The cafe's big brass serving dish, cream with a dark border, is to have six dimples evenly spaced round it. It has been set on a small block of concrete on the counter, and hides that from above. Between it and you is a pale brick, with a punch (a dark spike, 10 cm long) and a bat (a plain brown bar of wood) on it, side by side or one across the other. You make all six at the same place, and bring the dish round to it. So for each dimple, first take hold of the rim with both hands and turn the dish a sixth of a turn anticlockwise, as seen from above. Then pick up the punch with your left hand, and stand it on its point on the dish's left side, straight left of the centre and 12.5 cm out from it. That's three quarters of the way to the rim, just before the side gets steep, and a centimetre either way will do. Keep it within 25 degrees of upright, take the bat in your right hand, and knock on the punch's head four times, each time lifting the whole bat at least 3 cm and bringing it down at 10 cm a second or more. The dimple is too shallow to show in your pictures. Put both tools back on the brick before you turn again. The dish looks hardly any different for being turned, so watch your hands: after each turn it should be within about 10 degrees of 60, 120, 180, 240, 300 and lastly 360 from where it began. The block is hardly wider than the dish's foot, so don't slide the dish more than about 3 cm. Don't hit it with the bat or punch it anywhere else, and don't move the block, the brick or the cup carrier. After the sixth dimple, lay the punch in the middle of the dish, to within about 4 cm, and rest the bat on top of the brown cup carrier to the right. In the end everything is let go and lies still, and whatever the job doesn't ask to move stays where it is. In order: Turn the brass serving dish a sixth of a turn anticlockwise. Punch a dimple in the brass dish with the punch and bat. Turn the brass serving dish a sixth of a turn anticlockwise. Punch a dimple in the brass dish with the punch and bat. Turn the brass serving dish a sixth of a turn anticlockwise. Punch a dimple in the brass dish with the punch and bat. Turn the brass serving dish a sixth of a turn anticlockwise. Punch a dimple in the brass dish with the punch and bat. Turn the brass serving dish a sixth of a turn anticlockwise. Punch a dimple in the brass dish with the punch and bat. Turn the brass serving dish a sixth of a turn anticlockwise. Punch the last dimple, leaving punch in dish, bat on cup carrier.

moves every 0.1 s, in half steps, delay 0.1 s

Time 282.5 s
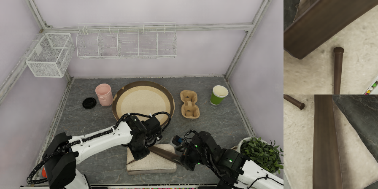C551 R537687315437570533551505586043 L496689317503600499548497412034

R507466544486556521500 L459444551499484474500
R504470550486556523500 L462454553498488472500
R502468559489558527500 L462458556500490469500
R499468566491558528500 L462460556502490469500
R500466569494560530500 L467462558504492469500
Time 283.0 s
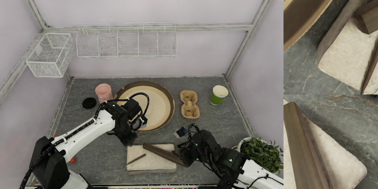C551 R538685322442568545574521564039 L484683330517599497563487423036

R500466571496560531500 L469460559505492466500
R500466571498560531500 L472460563507492466500
R500466573498560531500 L473458567507492466500
R502468573498562531500 L475456570509492465500
R504464573498562533500 L476460572507492466500
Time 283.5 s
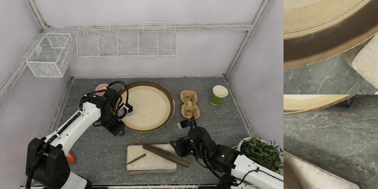C551 R538686331451566557587535535039 L473680342532595500570476432036

R503458575499562535500 L473466571506490468500
R503454575501562535500 L473466571506490468500
R503456577501562535500 L473464569506490468500
R505458575500562533500 L473464569505490466500
R507460574500562533500 L473464569505490466500
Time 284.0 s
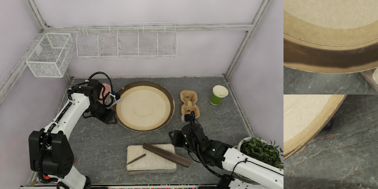C551 R538685341463564567587548503039 L464678355545589505574466442036

R506460572500562533500 L477468570505490466500
R508464572500564531500 L482468573506488468500
R510466569500564531500 L489472576506488468500
R512468569500564531500 L493474579506486468500
R515470552502548522500 L500480584505486466500
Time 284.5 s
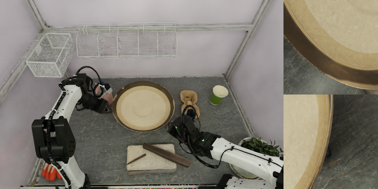C551 R537684352477563574575560472039 L458677369557582510574454450036

R515472534505534513500 L503482587505484466500
R514476520507520507500 L510486592507482466500
R511480514507514503500 L515486593507480466500
R511482512506512501500 L516484589510480467500
R509482513506510501500 L515480585511482471500
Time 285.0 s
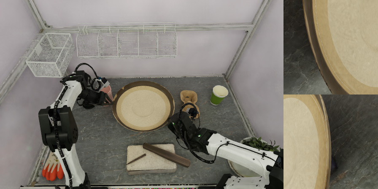C551 R538682355481562576568564464039 L459681384567573515572442460036

R506484511506508499500 L513478575511484473500
R505488507504506499500 L509472557512490479500
R503496504 L507472547511492482500
L507472544511494484500
L507472544511494484500
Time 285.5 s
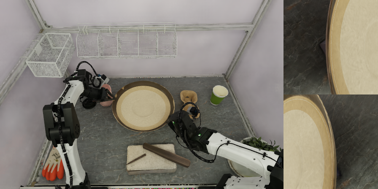C551 R539680357485560579566566463039 L460682392571567521570437466036

L506474542511496484500
L506476538509496486500
L506474538511496485500
L505474536511496485500
L505472534512498487500
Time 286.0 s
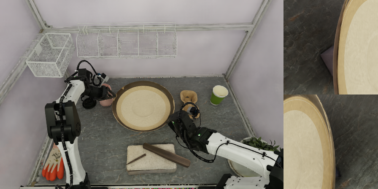C551 R539680357485560579566566463039 L460683396573564524569434469036

L504474528510500488500
L503472524510500490500
L504470518511502492500
L503470516513502491500
L503470516513502491500
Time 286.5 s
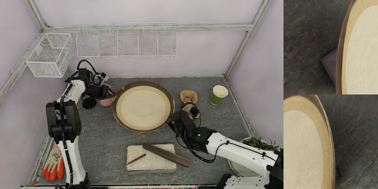C551 R539680357485560579566566463039 L461683398573563524568433470036

L503470516513502491500
L503474514511502494500
L500480510507500496500
L499488504
L498496500
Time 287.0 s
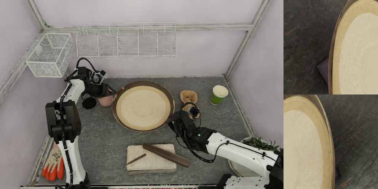C551 R539680357485560579566565463039 L461680400576560527565432467036

hold
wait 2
R496512519500498500500 L515514503
R491526536500496500500 L530528506500498500500
R485534550 L541538510
R480526555505494503500 L549546509
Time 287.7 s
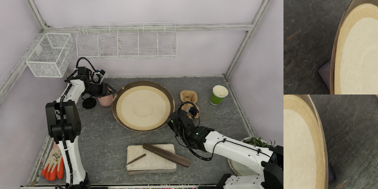C551 R540686360487563576567562460039 L463682401576559528565431467036

R477508547509492506500 L545536509
R480498541509494506500 L533538512
R483488528509494506500 L518538507497496505500
R485484519509496504500 L507538503495496505500
R488482513509496504462 L504538499493496507463
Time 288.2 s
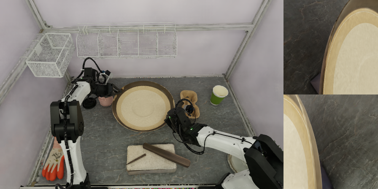C551 R538690365485563576567563461039 L468683403577557529564431465036

R490484510507496505462 L504534497495498507463
R497492507504498501483 L504532497495498507484
R506504499 L511526494497502505500
R506504499 L509524494497502505500
R506506499 L509524494497502505500
R506482499 L509500494497502505498
R506456499 L509476494497502505498
R508452511501490496498 L503472483497492505498
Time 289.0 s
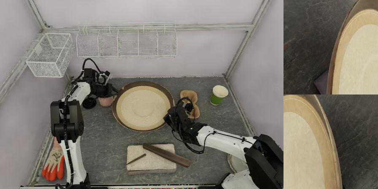C551 R536687367482561577566566463003 L467684404576558530565431468002

R513450522503482495498 L496464472499484504498
R515456542507466496498 L487464456503470505498
R513460553510456498498 L478462441504460507498
R504462562512450500498 L475462436505452507498
R498464572514448499498 L475464438507450507498
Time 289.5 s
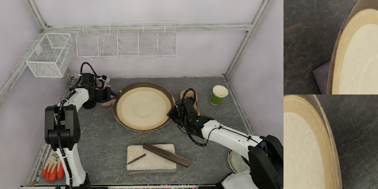C551 R539685371467565568572564473003 L465684394569560540570430486002

R492466581516448501498 L481464445511450506498
R488466582516448501498 L483464446512450508498
R482464581517448503498 L490466449512450508498
R477464580517448505498 L494466448512450508498
R471462579517448505498 L498468447514450507498
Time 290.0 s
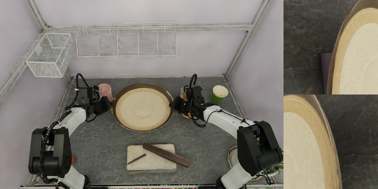C551 R539685384445565552576565498003 L461684380550563560572432511002

R467462578517448505498 L500470447514448507498
R462460575515450505498 L504472448514448507498
R459460569516452507498 L506472450512450508498
R467458549514466507498 L504472469511466506498
R469458539514472507498 L505474476511472506498
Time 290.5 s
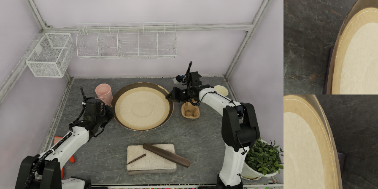C551 R535686396431564533571567521003 L462683369528564572568434532002

R470458535511476506498 L507476476511474504498
R473456530513480505498 L505474483511480506498
R477466519511488506498 L498482492511486506498
R483476507511496506498 L498492500509496506498
R485482507511498506498 L498496502511498506498
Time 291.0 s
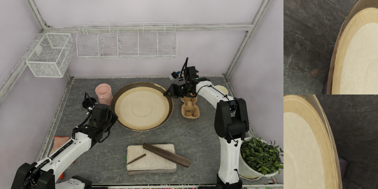C551 R533686401427563525568567530003 L463683365518563575564434540002

R485488507509498506498 L497500505511498506498
R485494507509498506498 L497504505509500506498
R485500505507500507498 L497508505507500507498
R485506505507500507498 L497512505505500507498
R485510505505500505498 L495518505505500505498
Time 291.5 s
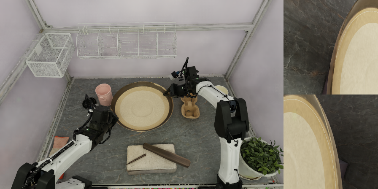C551 R533686402426562526567567533003 L464684365518561577563433538002

R484508503505500503540 L495516503503500505540
R484506501502500502540 L495516503501500506540
R485508499502500502535 L495510503501500506535
R487510495498500502509 L495496507505498503509
R488510492498500502505 L495492507507498503505
